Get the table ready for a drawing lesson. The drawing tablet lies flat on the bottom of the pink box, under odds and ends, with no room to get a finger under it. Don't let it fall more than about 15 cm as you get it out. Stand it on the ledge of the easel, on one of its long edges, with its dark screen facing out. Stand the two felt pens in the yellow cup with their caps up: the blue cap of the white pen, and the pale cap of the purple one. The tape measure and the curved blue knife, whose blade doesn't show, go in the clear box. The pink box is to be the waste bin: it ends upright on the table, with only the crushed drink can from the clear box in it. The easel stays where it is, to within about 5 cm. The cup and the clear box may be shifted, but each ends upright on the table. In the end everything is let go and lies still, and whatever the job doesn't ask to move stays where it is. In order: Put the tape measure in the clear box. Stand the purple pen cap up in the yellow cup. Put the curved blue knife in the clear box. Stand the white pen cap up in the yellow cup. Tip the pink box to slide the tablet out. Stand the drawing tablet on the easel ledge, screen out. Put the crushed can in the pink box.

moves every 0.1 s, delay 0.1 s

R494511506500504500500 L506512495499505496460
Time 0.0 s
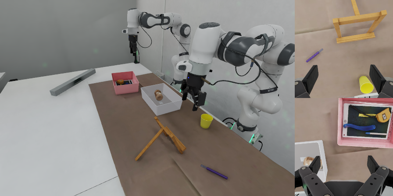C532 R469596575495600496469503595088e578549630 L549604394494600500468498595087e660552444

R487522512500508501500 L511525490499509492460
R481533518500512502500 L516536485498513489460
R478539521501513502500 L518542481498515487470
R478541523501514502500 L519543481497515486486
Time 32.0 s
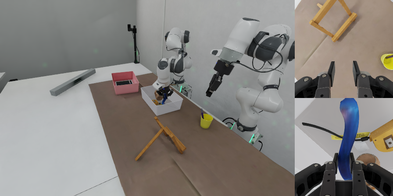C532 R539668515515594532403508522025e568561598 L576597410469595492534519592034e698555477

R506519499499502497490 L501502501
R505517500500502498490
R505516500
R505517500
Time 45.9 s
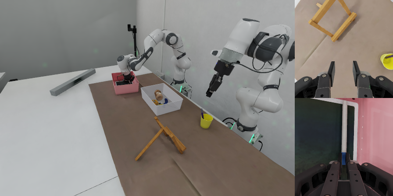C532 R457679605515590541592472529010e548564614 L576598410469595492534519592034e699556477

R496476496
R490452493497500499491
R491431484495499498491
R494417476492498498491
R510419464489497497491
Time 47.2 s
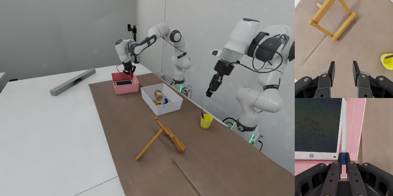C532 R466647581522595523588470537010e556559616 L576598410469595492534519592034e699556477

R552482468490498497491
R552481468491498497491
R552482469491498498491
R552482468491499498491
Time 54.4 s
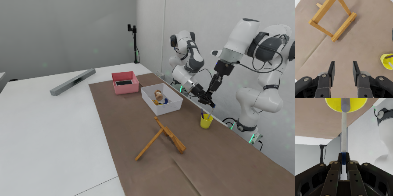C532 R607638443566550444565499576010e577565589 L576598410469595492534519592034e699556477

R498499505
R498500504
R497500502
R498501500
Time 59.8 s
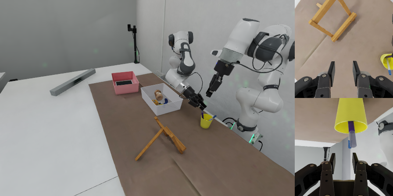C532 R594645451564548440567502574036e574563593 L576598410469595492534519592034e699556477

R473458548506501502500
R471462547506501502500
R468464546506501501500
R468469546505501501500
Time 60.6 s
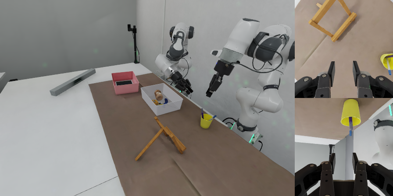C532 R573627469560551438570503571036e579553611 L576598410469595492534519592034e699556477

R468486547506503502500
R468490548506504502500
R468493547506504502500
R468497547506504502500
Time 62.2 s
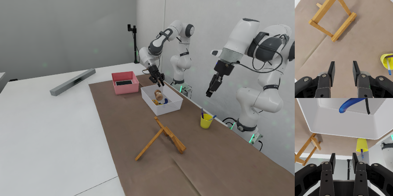C532 R528635507542562433583504556036e582549626 L576598410469595492534519592034e699556477

R478501549504503502500
R478500550503504502500
R479500550503504502500
R481500551504504503500
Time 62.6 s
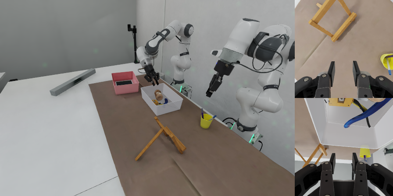C532 R518638518537564433586505551036e582549628 L576598410469595492534519592034e699556477

R482500552504503503500
R483499552504503502500
R483499552503503502500
R484499552503504502500
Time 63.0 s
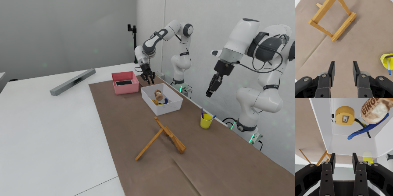C532 R509641530532567432588506547036e582549630 L576598410469595492534519592034e699556477

R485500552503504502500
R487500552503504502500
R487499552503503502500
R488499552503503502500
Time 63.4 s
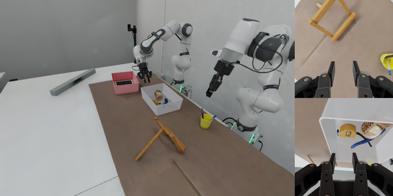C532 R501644542526569432590508542036e582549632 L576598410469595492534519592034e699556477

R488498552503503502500
R489498552503504502500
R489498551503504501500
R490498551503504501500
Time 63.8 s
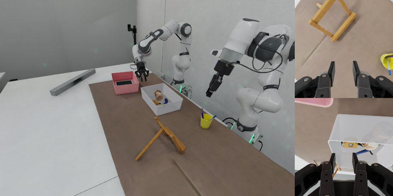C532 R493647555521571432592510538036e582549634 L576598410469595492534519592034e699556477

R490498551503504501500
R490499550503503501500
R489499550503503501500
R489500549503503501500
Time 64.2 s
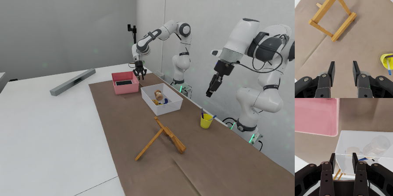C532 R486649569515572433594511533036e581549635 L576598410469595492534519592034e699556477

R488501549503504501500
R494500536503502500500
R494501533503502500500
R494502530
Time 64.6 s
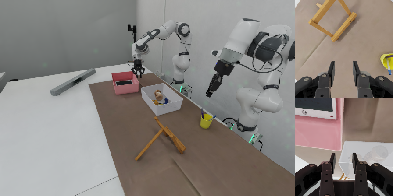C532 R481650580510574433595514529036e581549637 L576598410469595492534519592034e699556477

R493503530503501500500
R495502525
R494502523
R495501521502501499500
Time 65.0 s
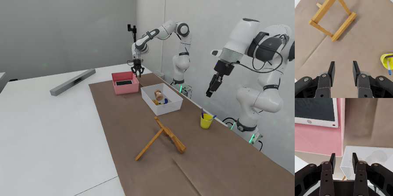C532 R479652586508574434595515527036e581549638 L576598410469595492534519592034e699556477

R494501520
R494500519
R494499518503500499500
R494499517
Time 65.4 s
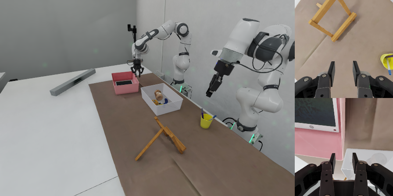C532 R478653590506574433595515526036e580549638 L576598410469595492534519592034e699556477

R493498516503500499500
R493498516
R494498515
R496498512
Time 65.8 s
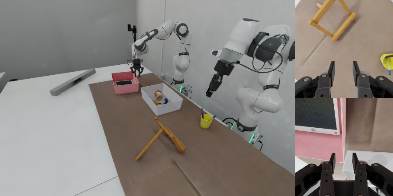C532 R477653592505575434596515525036e579549638 L576598410469595492534519592034e699556477

R497498510
R498497509
R498497509
R498497509
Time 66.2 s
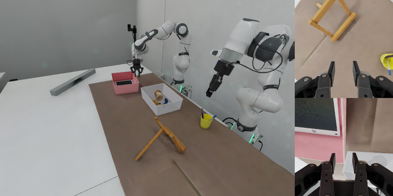C532 R476654593505575434596515525036e579549638 L576598410469595492534519592034e699556477

R498496507
R499497504
R500498502
hold
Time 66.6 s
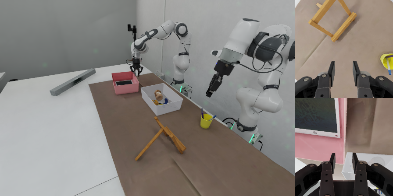C532 R475653595506576435595515527036e578549638 L576598410469595492534519592034e699556477

hold
hold
hold
hold
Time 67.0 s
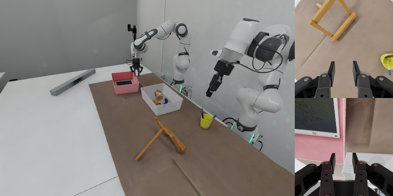C532 R475653596507576435596514526036e578549638 L576598410469595492534519592034e699556477

hold
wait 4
R500509499500501500505
R498517498500501500505
R498523498500501500505
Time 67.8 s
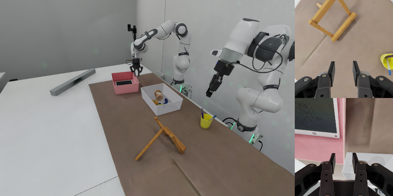C532 R475653596507576436596513526038e577549638 L576598410469595492534519592034e699556477

R497522498
R496522497
R495519496499500503500
R494517495498500504500
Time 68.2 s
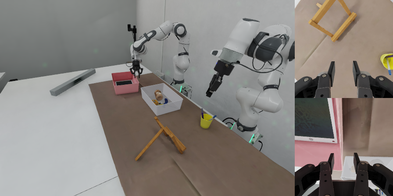C532 R476658596509577437596510526040e574550637 L576598410469595492534519592034e699556477

R494515494498500504500
R494514494498500504500
R494514494498500504500
R494514494498501504500
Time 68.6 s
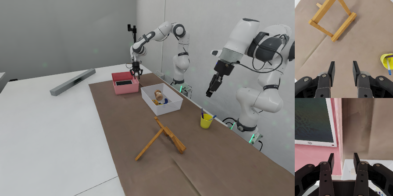C532 R475662596510577437596510526040e572550636 L576598410469595492534519592034e699556477

R494512494498501504500
R495510495498501504500
R496507495498500504500
R496505495498500504500
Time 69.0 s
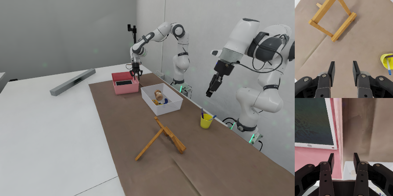C532 R475664596509577437596510526040e571551636 L576598410469595492534519592034e699556477

R496504495498500504500
R496504495498501504500
R497504495498501504500
R500504497
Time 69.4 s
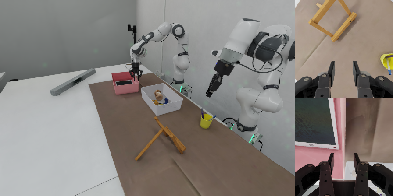C532 R474664595507576436596512526040e570551636 L576598410469595492534519592034e699556477

R502503499
R502501500
hold
R500498500
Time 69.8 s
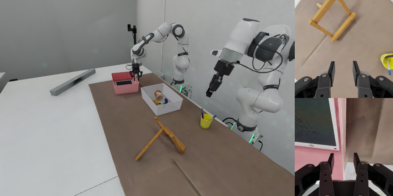C532 R474666595506576435596514525040e570551635 L576598410469595492534519592034e699556477

R500498500
R500498500
R501498500
R501498500
R501498500
R501498500
R501498500
R501498500500500500460 L500500500500500500520
R501498500500500500460 L500500500500500500520
R501498500500500500462 L500500500500500500519
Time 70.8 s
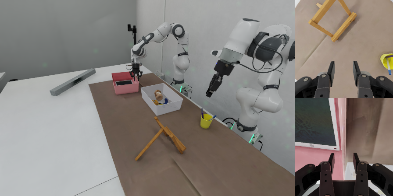C532 R474666595506576435596514525031e570551635 L576598410469595492534519592042e699556477

R501498500500500500478 L500500500500500500505
R501498500500500500494
R501498500
R501498500
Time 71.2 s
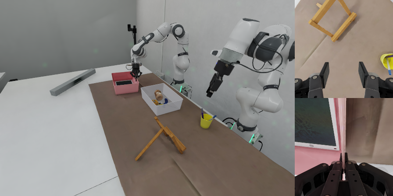C532 R474666595506576435596514525004e571550636 L576598410469595492534519592054e699556477

R501498500
R498483497499499504497
R496468495497499508497
R493454492496499511497
R494457493496499511497
R495458486493498516497
R496462480490496520497
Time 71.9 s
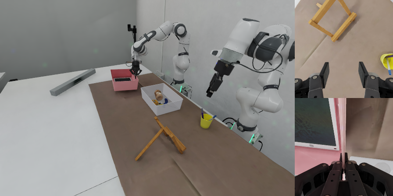C532 R472657593501575433594522526004e576549637 L576598410469595492534519592054e699556477

R497471474488494524497
R498478472487494525497
R498483471487493525497
R498485471488493525497
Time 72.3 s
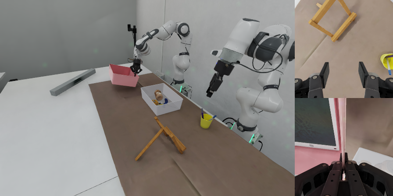C532 R472649586489565424586544526004e582549639 L576598410469595492534519592054e699556477

R497484471488493526497
R496482471487494526497
R496481471487494526497
R496480471487494527497
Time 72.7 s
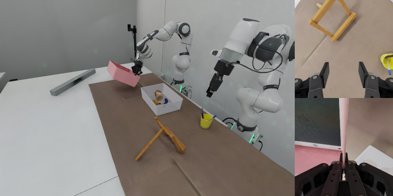C532 R472647576481551416571567524004e583548638 L576598410469595492534519592054e699556477

R496479471486493527497 L493500512500502500500
R496478469486492526497 L485500525500503501500
R494479469485492526497 L478500537499505501500
R491481469485492526497 L473500544500505502500
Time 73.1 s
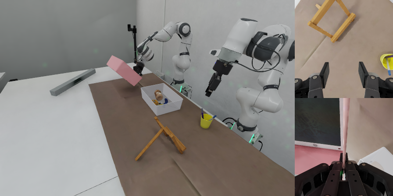C532 R474643568475534409550585518004e582548638 L575598413469595492537520591054e699556478

R490485469485492526497 L471499547500504503500
R488487469485492526497 L469499547501504504500
R487488469485492526497 L468499547501503504500
R486487469485492526497 L468500547502503505500
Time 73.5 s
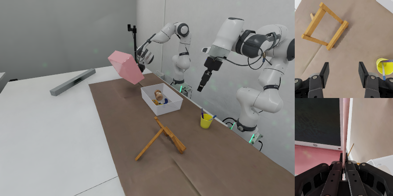C532 R475639559476515404527596508004e578549636 L569598425469595491542522588054e698556478

R484486468485493526497 L468500547502503505500
R483486467485493526497 L468500547502504505500
R483487467485493526497 L469500547502504504500
R483488466485492526497 L469499548502504504500
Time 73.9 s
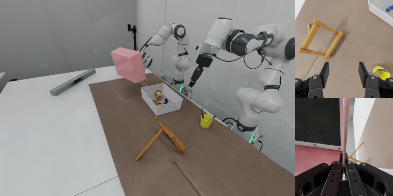C532 R476636551482496402502600496004e569551631 L561598438467594491546525585054e697555478

R484492474489494519497 L469499548503503504500
R484496482493496512497 L468500547503503504500
R485497489495498506497 L469500547502503504500
R487494493496499504497 L469500547502504504500
